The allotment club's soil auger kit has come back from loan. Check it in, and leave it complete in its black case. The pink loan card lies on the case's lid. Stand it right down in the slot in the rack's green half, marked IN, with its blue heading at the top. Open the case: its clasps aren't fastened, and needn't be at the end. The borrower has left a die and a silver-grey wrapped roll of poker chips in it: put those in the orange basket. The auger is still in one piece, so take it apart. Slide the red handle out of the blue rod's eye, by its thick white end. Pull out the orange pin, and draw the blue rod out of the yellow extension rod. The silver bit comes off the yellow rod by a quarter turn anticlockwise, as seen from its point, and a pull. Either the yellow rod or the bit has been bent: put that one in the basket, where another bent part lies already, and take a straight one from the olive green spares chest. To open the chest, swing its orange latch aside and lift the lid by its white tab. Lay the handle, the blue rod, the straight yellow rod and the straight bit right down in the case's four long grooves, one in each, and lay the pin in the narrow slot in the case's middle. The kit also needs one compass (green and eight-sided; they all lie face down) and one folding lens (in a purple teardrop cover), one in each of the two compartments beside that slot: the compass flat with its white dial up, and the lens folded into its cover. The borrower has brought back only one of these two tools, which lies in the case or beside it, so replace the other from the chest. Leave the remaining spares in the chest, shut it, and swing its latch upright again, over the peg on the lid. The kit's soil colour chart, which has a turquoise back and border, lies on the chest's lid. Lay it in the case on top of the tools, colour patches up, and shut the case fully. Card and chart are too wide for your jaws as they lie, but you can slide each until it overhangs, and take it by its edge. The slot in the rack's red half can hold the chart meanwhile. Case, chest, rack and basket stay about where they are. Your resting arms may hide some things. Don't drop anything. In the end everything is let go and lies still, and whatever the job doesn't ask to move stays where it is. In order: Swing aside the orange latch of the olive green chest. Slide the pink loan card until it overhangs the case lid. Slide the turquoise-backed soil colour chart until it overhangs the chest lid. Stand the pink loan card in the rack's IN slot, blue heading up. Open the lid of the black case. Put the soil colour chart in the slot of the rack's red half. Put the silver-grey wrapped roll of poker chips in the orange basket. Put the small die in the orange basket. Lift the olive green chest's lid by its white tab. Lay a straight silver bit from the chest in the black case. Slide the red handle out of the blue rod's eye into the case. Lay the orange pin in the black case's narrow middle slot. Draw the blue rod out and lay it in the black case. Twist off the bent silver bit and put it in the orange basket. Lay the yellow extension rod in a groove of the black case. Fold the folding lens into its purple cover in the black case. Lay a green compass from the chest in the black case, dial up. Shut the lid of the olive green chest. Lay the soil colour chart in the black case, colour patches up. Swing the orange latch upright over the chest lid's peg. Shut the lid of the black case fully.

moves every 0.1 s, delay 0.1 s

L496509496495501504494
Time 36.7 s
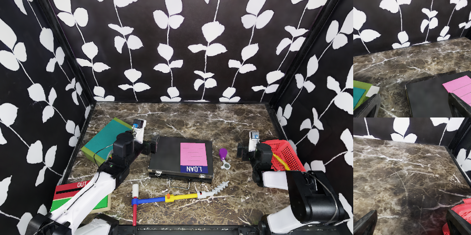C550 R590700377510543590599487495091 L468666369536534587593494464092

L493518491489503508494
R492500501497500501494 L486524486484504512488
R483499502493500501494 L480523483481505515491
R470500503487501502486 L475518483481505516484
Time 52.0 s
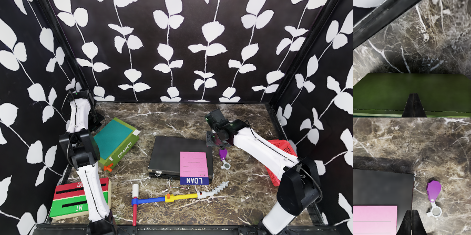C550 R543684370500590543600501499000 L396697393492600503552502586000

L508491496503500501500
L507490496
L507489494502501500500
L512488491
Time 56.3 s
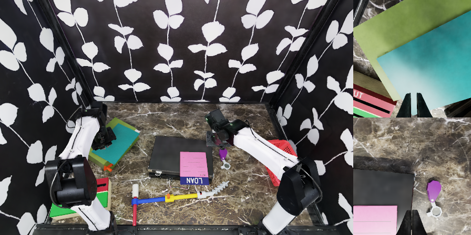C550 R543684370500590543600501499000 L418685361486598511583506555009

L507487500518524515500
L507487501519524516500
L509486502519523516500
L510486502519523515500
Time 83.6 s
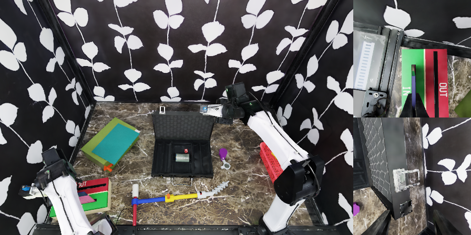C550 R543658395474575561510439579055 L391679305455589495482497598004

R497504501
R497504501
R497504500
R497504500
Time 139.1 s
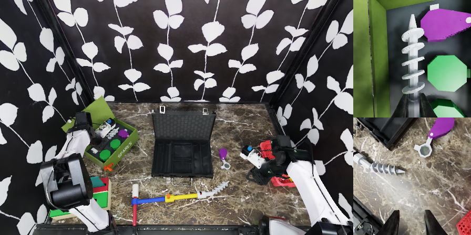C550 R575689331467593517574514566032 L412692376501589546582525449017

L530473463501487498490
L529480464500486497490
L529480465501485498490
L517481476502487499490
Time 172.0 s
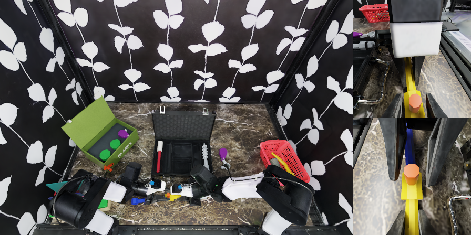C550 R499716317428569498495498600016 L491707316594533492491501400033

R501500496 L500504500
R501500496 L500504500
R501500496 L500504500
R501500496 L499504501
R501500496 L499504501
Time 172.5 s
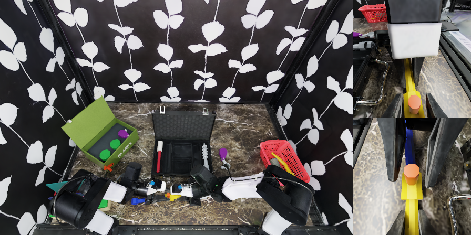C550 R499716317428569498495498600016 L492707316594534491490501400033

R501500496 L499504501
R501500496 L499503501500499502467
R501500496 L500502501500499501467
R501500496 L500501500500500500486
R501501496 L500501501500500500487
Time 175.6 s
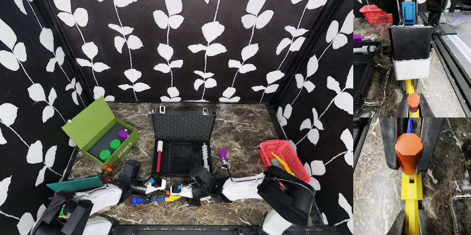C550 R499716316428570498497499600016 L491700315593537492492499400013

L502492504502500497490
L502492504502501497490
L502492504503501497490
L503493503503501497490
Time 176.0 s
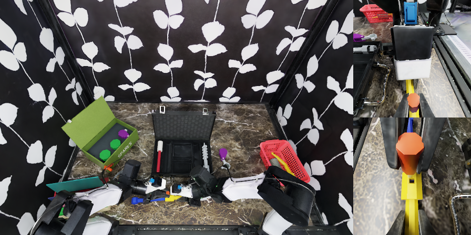C550 R499716316428570498497499600016 L491700315593537492492499400013

L502495500502501498490
L501497499
hold
hold
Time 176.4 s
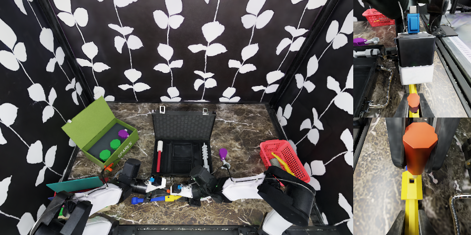C550 R499716316428570498497499600016 L492698316593535493492501400013

hold
hold
hold
L489499500
L478498500499500501490
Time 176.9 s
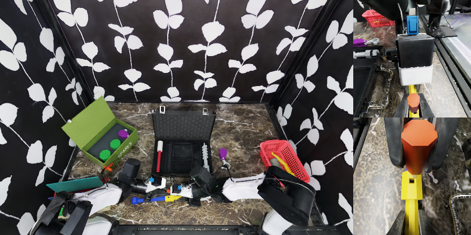C550 R499716316428570498497499600016 L491698316593535492491501400014

L481494507499500508490
L489491511499502515490
L502492516499502522490
L507499520498500528490
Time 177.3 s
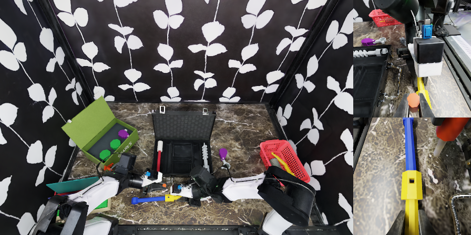C550 R499716316428570498497499600016 L488693322592539495493505400013

L510509521496498532490
L509516525495496534490
L507519528495494534490
L505520529496493534490
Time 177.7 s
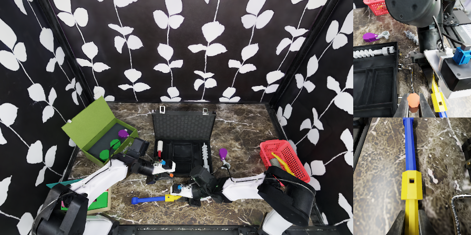C550 R499716316428570498497499600016 L495689331580560494489506401013

L504520529497493535490
L504519529498494535490
L503520528498494536490
L500521528498494536490
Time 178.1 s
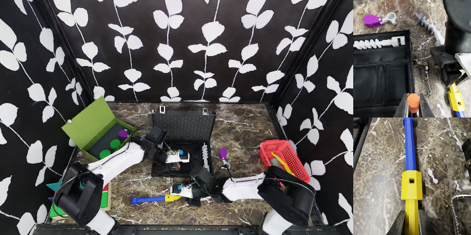C550 R499716316428570498497499600016 L502690342561579497490504401013

L498523526498494537490
L497523526498494537490
L496525525499495537490
L494527524499495537490
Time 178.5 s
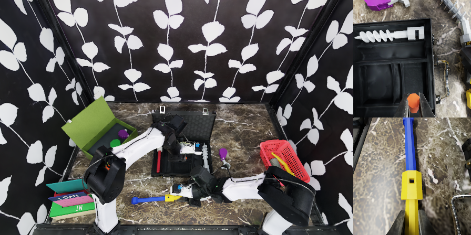C550 R499716316428570498497499600016 L509694354535594500493503400013

L487524513498496530490
L485524509498496527490
L483523506498496524490
L489522509499497522490
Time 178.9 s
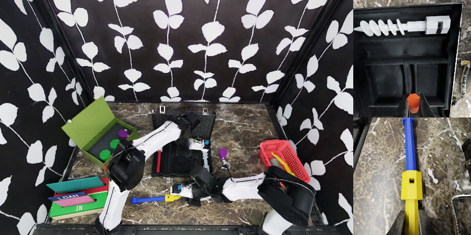C550 R499716316428570498497499600016 L511698360517599502495503400013

L489520504499498518490
L487520499498499515490
L487519496498499512490
L490518498499499509490
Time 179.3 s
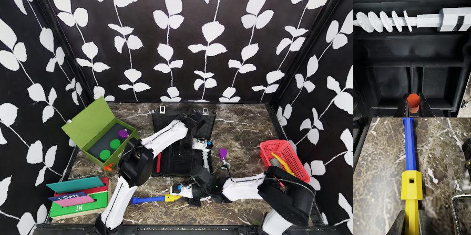C550 R499716316428570498497499600016 L512702363507600503496503400013

L492519499499500508490
L493520499499500507490
L493522498499500507490
L493522498499500507490
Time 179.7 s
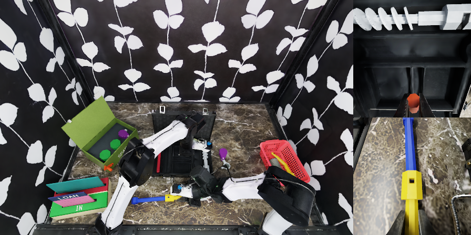C550 R499716316428570498497499600016 L512704364506600503496503400013

L491520495498500508490
L490518494497500509490
L489517493497500509490
L489516494497500509490
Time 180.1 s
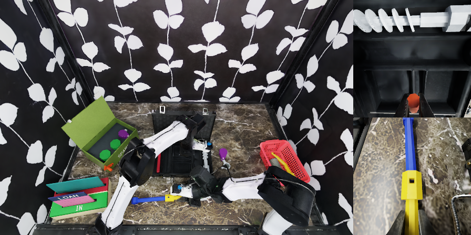C550 R499716316428570498497499600016 L512705364507600503496503400013

L489514495498500508490
L490514495498500508490
L490514495498500508490
L490513495498500507490
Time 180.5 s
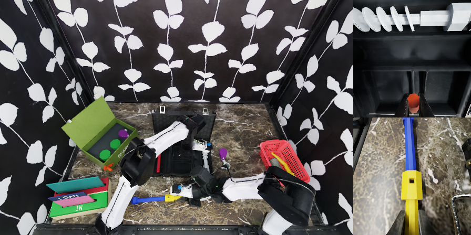C550 R499716316428570498497499600016 L512706364505600503496503400013

L492509495498500505490
L494504496498500503490
L497501498
hold
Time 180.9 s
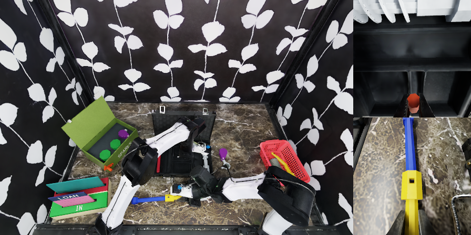C550 R499716316428570498497499600016 L510709363500600501496501400013

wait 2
L501498501
L501498501
L501498501
L501498501
L501499501
L501498501
L501499501
L499499500500500504490
L496500499500500508490
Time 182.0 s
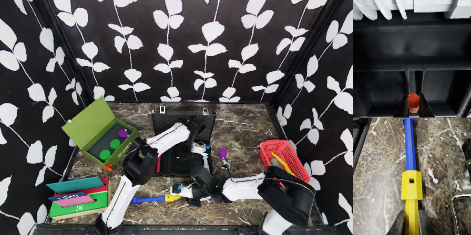C550 R499716316428570498497499600016 L510709362499600500496500400013

L497501500501500510490
L498504498501500510490
L499505498501500508490
L499506499501500505490
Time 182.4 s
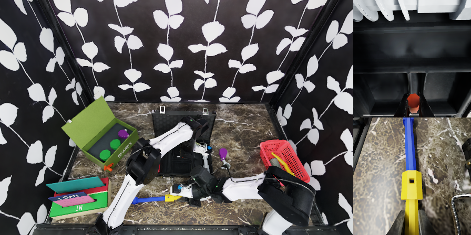C550 R499716316428570498497499600016 L510710363492600501495501400013

L498506500501500503490
L499506501
L499508500
L499510500
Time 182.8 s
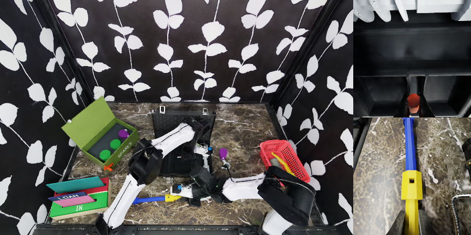C550 R499716316428570498497499600016 L510710363491600501495501400013

L499509500
L498508499
L498507499
L498507499
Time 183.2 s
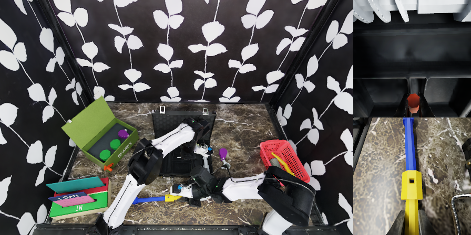C550 R499716316428570498497499600016 L510712363491600502495501400013

L498505499
L500502500
hold
hold
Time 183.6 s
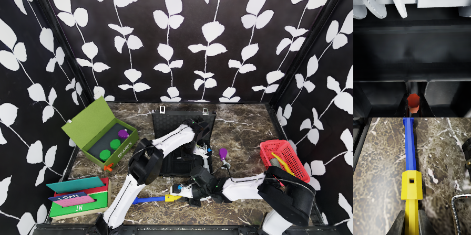C550 R499716316428570498497499600016 L510713363489599502496502400013

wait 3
L500500498
L500500497
L500500497
L500499498
L500497499500500500514
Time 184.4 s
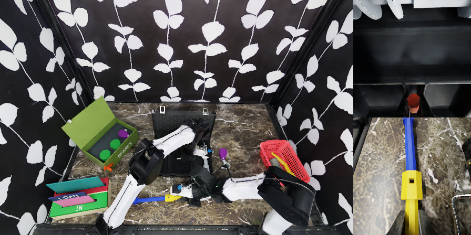C550 R499716316428570498497499600016 L510713362489599502495501400013

L500497499500500500509
L500497499500500500507
L500498496
L499498496
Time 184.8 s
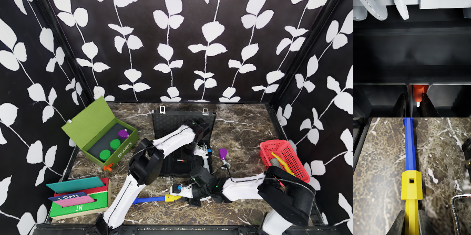C550 R499716316428570498497499600016 L510713363489599503495503400022

L499498496
L499492496
L499487496
L499479496
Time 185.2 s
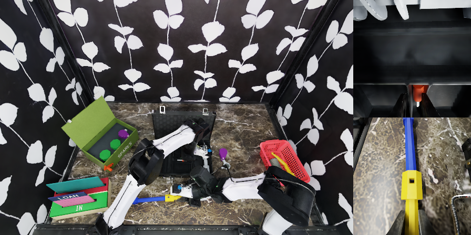C550 R499716316428570498497499600016 L510713363489599503495502400022

L499471498498500500500
L496463497501499496500
L491459493502499494500
L481472480502498489500
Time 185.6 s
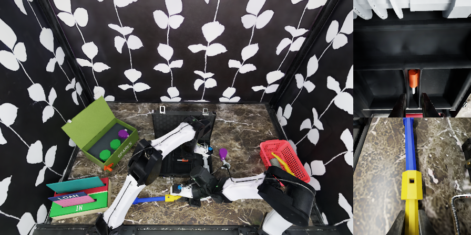C550 R499716316428570498497499600016 L509707361489599500495499400022

L478479475504497483500
L484487479506497480500
L491491489508497477506
L494495493509497476506
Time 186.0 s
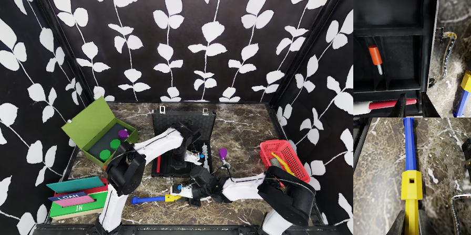C550 R499716316428570498497499600016 L499702346499600496497496400024

L491497490508497478500
L489495487508498479500
L490493488508498479500
L488494486507498480500
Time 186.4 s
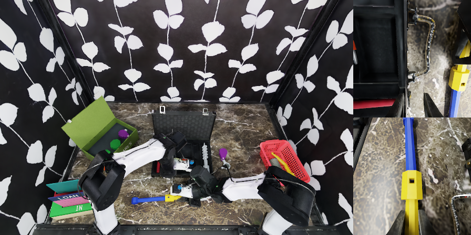C550 R499716316428570498497499600016 L491704337512599497500497400027

L493493494507499484500
L492494493507499485505
L490496490507499485505
L482498482506499485500
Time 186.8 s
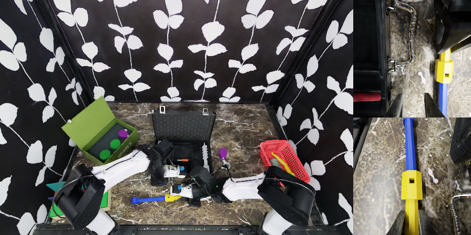C550 R499716316428570498497499600016 L484705327524597498503497400031

L487496489506499487500
L490495491506500486500
L491497492505500487500
L489498489505500487500
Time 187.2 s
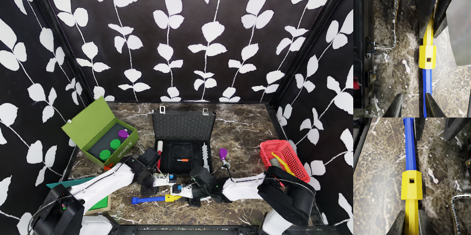C550 R499716316428570498496499600016 L477705321534594501507499400031

L491497487504501489500
L496497491503503491500
L497497496503502493500
L497498498503501494500
